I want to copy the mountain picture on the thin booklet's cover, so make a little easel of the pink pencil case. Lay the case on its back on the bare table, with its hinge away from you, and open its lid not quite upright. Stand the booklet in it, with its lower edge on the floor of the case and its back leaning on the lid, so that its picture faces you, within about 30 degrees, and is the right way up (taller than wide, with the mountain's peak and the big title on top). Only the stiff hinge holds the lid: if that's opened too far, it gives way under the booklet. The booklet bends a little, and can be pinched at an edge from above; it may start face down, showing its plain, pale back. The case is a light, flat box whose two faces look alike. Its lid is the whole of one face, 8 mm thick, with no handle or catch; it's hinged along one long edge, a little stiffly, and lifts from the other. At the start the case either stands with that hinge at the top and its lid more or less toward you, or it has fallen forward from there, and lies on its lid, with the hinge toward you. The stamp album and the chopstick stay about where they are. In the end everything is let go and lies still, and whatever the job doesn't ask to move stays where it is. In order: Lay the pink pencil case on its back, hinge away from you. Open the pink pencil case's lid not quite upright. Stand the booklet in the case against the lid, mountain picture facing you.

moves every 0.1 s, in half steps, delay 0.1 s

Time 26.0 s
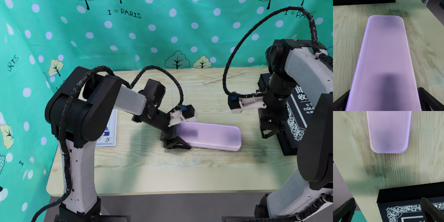C552 R565647349501600498515501599092 L515674356582556487486497401092

L487478508
L481468507
L477456508
R472512504 L473444508
R445524509 L472430513508498497500
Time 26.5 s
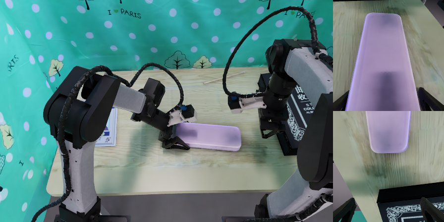C552 R565647349501600498515501599092 L513673354580558485486493401092

R447526508 L480432517511498492500
R440536505 L479416520517500489500
R438542504496508499500 L475404520518500487500
R449536500496508499500 L479410522518502487500
R442540503496506499500 L481412519524500488500
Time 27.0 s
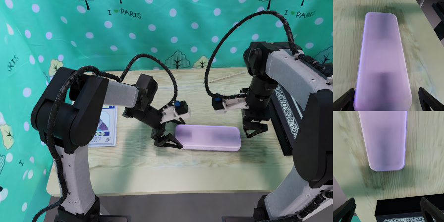C552 R553651352502600499513501599092 L507667353578561484488489401092

R446538504498508498500 L483420511527500490500
R452536502498508498500 L487428508527500490500
R455540499498506498500 L491442506533498493493
R465538499498508498500 L495458505536496496493
R469540499496506499500 L497464505538496496495
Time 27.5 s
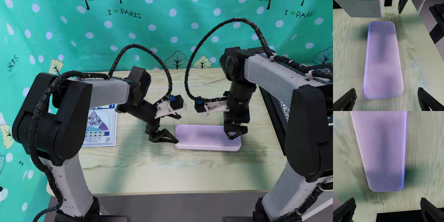C552 R543656353502600500514500599092 L504660352578562489489496401088

R475536498496506499500 L503460518538496494500
R485534494 L509458521540496494493
R493532493 L513460520537496492494
R494534491 L513460516537496492500
R494534491 L513458520535496492500
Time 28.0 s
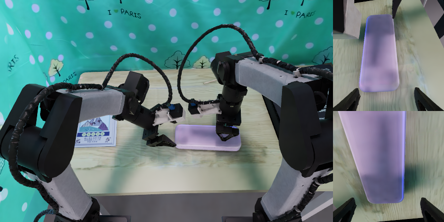C552 R539660354502600499516500599092 L502661350575567498491507401080

R494534491 L512456522535496492500
R494532491 L512456522535496492500
R494528491 L512458522533498491500
R496524490 L514458522529498489500
R496518488 L514456524524500488500
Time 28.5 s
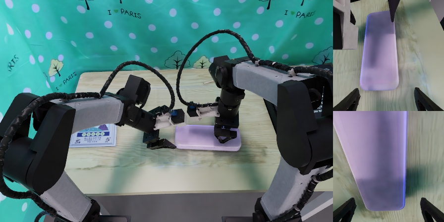C552 R538663355502600500516500599092 L502661349572569505492515401080

R498516488 L514456524522500486500
R498516486 L514454522522502486500
R500516486 L514454522522502484500
R500514488 L513460518518502487500
R501508494 L510472513513502490500
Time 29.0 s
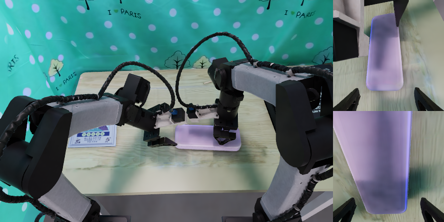C552 R538665354502600498516501599092 L503658351573567510493522403080

L507486505505502493500
L504494499
hold
hold
hold
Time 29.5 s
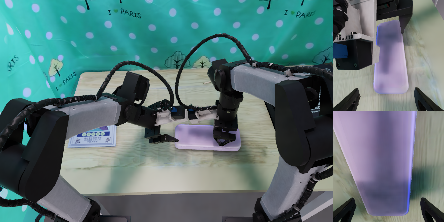C552 R538665353502600498517502599093 L504656352576564512493526404080

hold
hold
L498502490513494506493
L499502482528488510493
R498500498500496500500 L499502478541484516490
R495502497500492500500 L500498490549480519493
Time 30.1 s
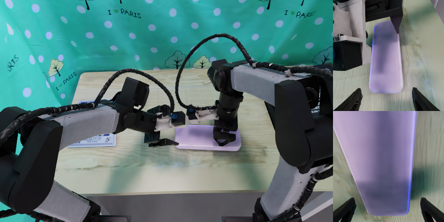C552 R538666353502600498517502599093 L504656347575564516493531405072

R493502497500490500500 L497498507553476518490
R491502497500488500500 L494498511556472520493
R492500499502488500500 L492496513558470519490
R494502499502488500500 L492492513559468517493
R496504499502490500500 L488488516559466515490
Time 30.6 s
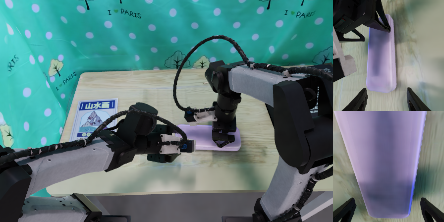C552 R537666352502600497512502599093 L505658339567564539493557418057

R498504500502492500500 L486484516559464515493
R498504502502494500500 L487478518561464515490
R499504504 L486474516563464512493
R501504504 L488474524560464509490
R501506504 L490476528556466509494
